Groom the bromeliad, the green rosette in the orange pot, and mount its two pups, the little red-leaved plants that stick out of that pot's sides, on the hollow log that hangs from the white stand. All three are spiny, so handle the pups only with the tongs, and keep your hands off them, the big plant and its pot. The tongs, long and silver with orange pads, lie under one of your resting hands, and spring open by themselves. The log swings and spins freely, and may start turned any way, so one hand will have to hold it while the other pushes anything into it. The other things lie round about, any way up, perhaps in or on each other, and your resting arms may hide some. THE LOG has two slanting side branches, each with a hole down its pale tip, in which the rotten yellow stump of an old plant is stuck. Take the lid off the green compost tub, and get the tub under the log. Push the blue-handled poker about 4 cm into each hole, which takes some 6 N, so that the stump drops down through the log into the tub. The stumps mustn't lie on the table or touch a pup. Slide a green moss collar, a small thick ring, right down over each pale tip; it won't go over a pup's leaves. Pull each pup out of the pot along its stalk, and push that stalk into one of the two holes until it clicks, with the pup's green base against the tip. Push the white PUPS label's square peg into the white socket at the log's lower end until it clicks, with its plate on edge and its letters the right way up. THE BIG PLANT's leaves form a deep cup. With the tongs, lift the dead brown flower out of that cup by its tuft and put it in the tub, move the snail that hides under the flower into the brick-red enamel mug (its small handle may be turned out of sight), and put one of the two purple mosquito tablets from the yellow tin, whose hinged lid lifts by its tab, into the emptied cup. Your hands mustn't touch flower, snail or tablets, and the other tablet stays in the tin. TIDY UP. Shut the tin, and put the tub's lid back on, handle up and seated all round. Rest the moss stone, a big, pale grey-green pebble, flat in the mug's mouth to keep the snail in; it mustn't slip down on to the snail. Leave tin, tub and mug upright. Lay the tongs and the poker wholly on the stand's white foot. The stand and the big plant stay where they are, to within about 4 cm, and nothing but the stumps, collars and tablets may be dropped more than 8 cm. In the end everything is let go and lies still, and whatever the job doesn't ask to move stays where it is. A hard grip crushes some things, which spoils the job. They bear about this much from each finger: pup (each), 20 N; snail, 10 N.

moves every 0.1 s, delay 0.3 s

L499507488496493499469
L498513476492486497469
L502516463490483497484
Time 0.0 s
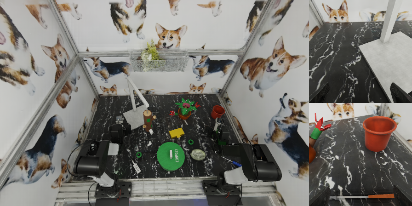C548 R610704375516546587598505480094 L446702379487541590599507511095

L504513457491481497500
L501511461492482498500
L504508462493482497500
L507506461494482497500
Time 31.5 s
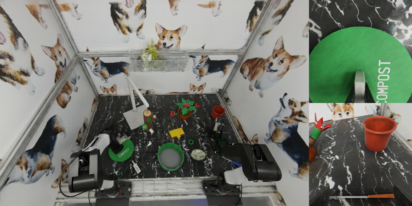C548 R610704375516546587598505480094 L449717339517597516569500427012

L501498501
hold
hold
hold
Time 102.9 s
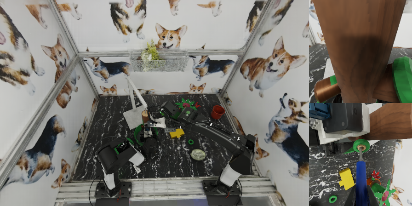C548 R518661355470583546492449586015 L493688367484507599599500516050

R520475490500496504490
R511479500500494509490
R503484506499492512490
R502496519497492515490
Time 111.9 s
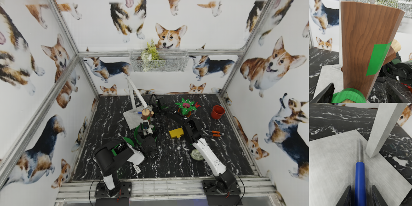C548 R481714414413546517511486598031 L494677368485498599598487515080

R502504498 L499519499493500507500
R501504498 L500512499496500504500
R502499498498500498500 L497508489497498503500
R502493498498500498500 L495505479498496502500
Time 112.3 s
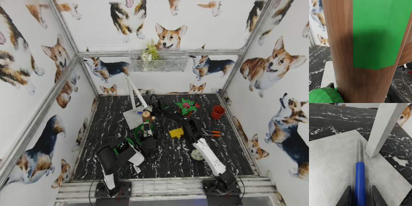C548 R481714414413546517511486598031 L493684367485504599599496516080

R503487498 L495509470495497503500
R505482498 L494509466494498502500
R507472498501499499500 L486504468492498500500
R508462498503499501500 L480503471491497499500
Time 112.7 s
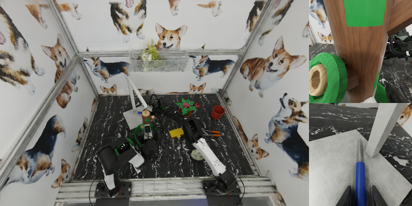C548 R481714414413546516511486598031 L494689364485509598599503515080

R514457491504497501500 L476503476489497498500
R520452486506496501500 L476507478488497498500
R524447482507495501500 L478511482486498500500
R523441482508495502500 L481514485485499500500
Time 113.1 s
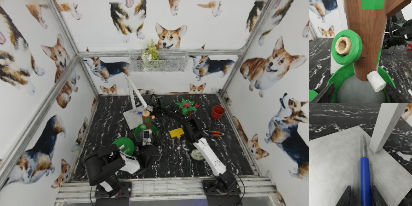C548 R483714411415551514511492599031 L492690354487517598599503513080

R521435482509494504500 L484513487484499500500
R510435493512495507500 L490508492489499499500
R510432494513494508500 L493502495489499497500
R513432492513494509500 L493500496488499495500
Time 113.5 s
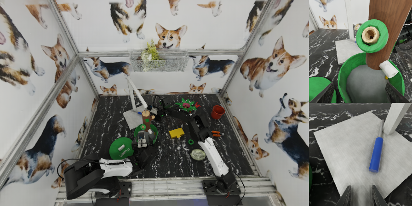C548 R494715402420560507508499600031 L486693348487529595599502513080

R519434484512493508500 L492496496487499494500
R511435492512494509500 L495494497491500494500
R511436493513493509500 L495496497489500495500
R514441490513493509500 L494498498488500495500
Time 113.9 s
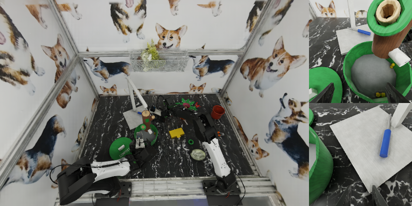C548 R502711395423564504506501600031 L483696346487542590599502513080

R522447482511492508500 L493495499487500494500
R514448490511494509500 L496493499491500494500
R514448493512493509500 L497494498490501495500
R516451490512493509500 L497495498489501495500
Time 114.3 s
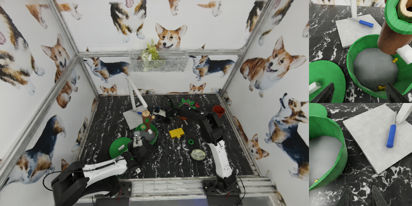C548 R510706388425566501503502600031 L480697345489554583599500513080

R523455483511492508500 L494493499487500494500
R515455491512494509500 L497491500491501494500
R515456493512494509500 L497491501492501494500
R516459491512493509500 L497492502491501495500
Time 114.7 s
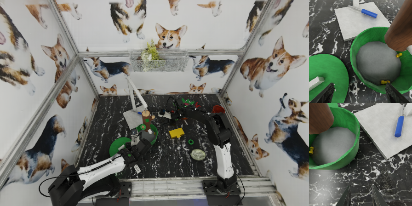C548 R520704381426567498501504600031 L478699344491565575599498514080

R523462485511492508500 L495490505490500495500
R515461493512494508500 L498489505494501496500
R515463494512494508500 L498492505494502497500
R517467492512493508500 L498493505494502497500
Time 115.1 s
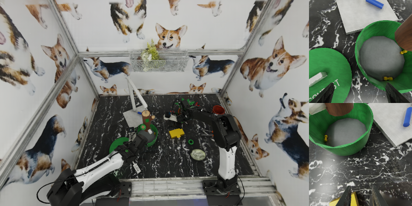C548 R529703375428569495498505600031 L475699344493574567598494517080

R524471487511493507500 L496491509494501497500
R516470495511494508500 L500489509497502498500
R516472496512494508500 L500490511497502498500
R518475495512494508500 L500490513497501498500
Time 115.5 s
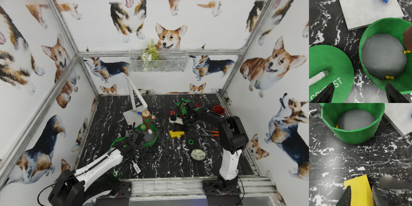C548 R538703368429570492495506600031 L473699345495580559598492519080

R524479491512494507500 L498489517496500498500
R529481492512495506500 L499489521496500498500
R529484494512496506500 L499490523496500498500
R528487494511496505500 L499491525496500498500
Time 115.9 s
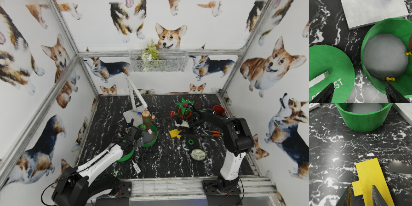C548 R548705363430571490493507599031 L472700347497585553597491520080

R527489495511496505500 L500491518
R524490498511496504500 L501490511
R521489500511496504500 L501489505502502500500
R517489503512497503500 L501489505503502500500
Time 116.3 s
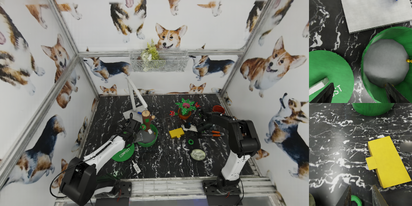C548 R560708357431571488492509599031 L471700353497588547597491524080

R511487506512497503500 L500488506503501500500
R508487507511498502500 L500488507504501500500
R507486510511498502500 L500488507504501500500
R508487510511499502500 L500492505
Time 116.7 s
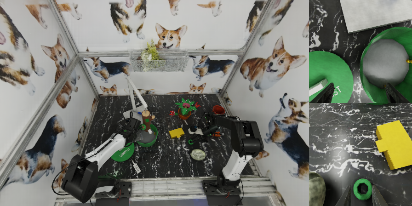C548 R568710352431571487491510599031 L472700353498589545597490523080

R507487510510499502500 L499494503
R506488510510499502500 L499495502
R506487511510499502500 L499496502
R506488510510499502500 L500498502
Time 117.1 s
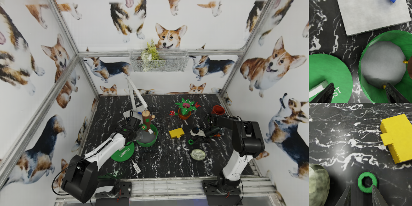C548 R571711350431571486490510599031 L472699355499589546597490522080

R505488511509500502500
R502488512509500503500
R500487513509500503500
R499487514509500503500
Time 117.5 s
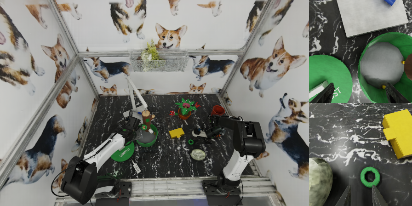C548 R574712349431571486489509599031 L472697355499588547597489521080

R499486514509500503500
R499486514509500502500
R498487514509500502500
R498487514509500502500
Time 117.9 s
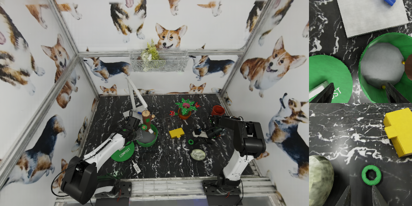C548 R574712349431571486489509599031 L472697355499588548597490522080

R498488513508500502500
R498490513507500502500
R498494510505500502500
R499497505
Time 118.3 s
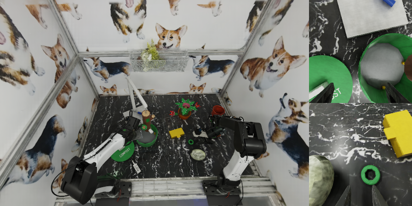C548 R575711350431572488489506599031 L472697355499588548597490522080

hold
hold
hold
hold
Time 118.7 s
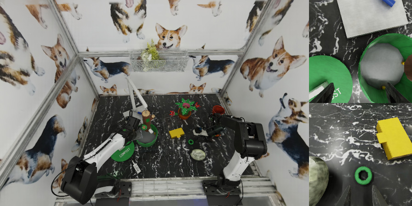C548 R574709352430571491488501599031 L472697355499588548597490522080

L501509505501500500495
L502515510503500499495
L502517510502500499490
L499522505500500500490
L497521502498500501490
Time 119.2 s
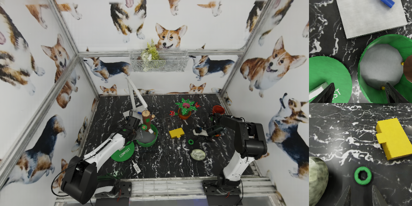C548 R574709352430571491489501599031 L472697356499587549597489522077

L496522499498500501490
L496520497497501501490
L496519496497501501490
L496518497497501501490
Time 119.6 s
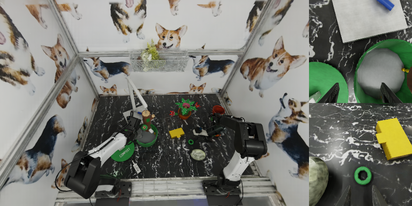C548 R574709352430571491489501599031 L473701359499586551597488522062

L497518497497501501490
L497519496496501501490
L497518495497501501490
L497516494497501501490
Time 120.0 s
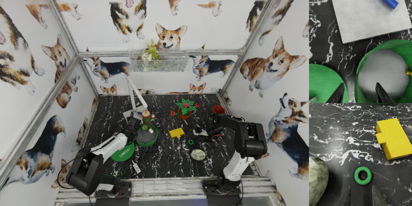C548 R574709352430571491489501599031 L472704360499586551597488523047

L497513493497501501494
L497511494497501501500
L497511494497501501500
L497511493497501501500
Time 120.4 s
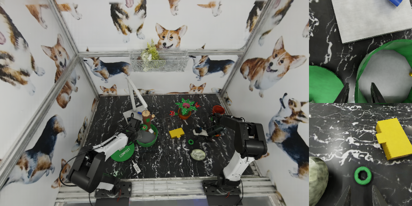C548 R574709352430571491489501599031 L472706361499586550597488523033

L497511493496501501500
L497509493497501501500
L498506496
L500503497
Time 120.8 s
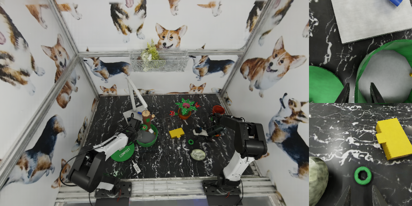C548 R574709352430571491489501599031 L472707361499586550597488523032

hold
hold
hold
hold
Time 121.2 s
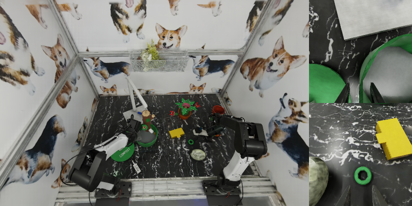C548 R574709352430571491489501599031 L471709359498588548597490522032

L500499500500500500491
L500499500500500500491
L500499500500500500482
L500499500500500500485
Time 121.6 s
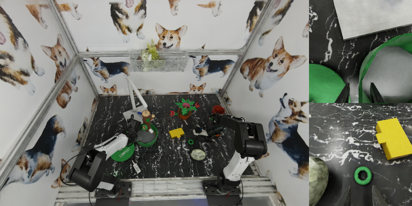C548 R574709352430571491489501599031 L471709359498588548597490522030

L500499500500500500488
L499500499499500501492
L498500499499500501495
hold
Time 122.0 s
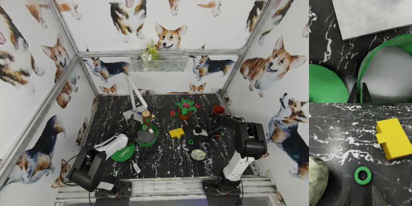C548 R574709352430571491489501599031 L472709359499587549597489522007

L498500499
hold
hold
hold
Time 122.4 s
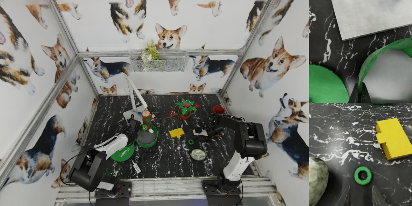C548 R574709352430571491489501599031 L472709359499587549597489522006

hold
L500494496
L501488493
L504488483499501500496
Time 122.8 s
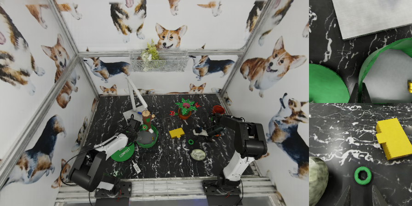C548 R574709352430571491489501599031 L472709359499588548597490522006

L508489474500503500496
L514492467501505499496
L517495463503506498496
L517496463503506497496
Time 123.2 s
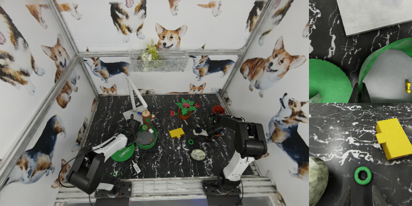C548 R574709352430571491489501599031 L471708356497589545597492521006

L517496465504505497496
L520495467504506496496
L523495469504506496496
L530494473505508495496
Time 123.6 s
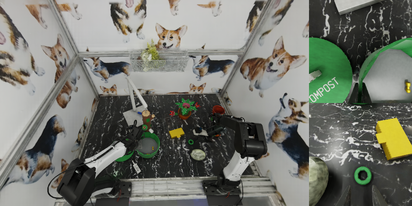C548 R574709352430571491489501599031 L475707342500590544599494511006

L535494477505510494496
L526495488505506494496
L530495495504507494496
L537494499504509493496
